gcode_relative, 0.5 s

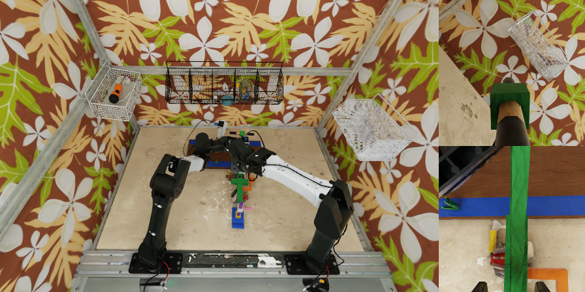R 361 -34 168, 56 5 -83, -1 -100 -7, 35. L 465 -39 203, 16 -98 12, -57 1 82, 12. Camera -109 64 874, 63 0 -78, 0 -100 1

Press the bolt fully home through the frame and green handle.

T1 G91 G1 X4.8 Y-0.3 Z-9.9 A0.0 B0.0 C0.0 S33.7
T2 G91 G1 X0.0 Y0.0 Z0.0 A0.0 B0.0 C0.0 S0.0
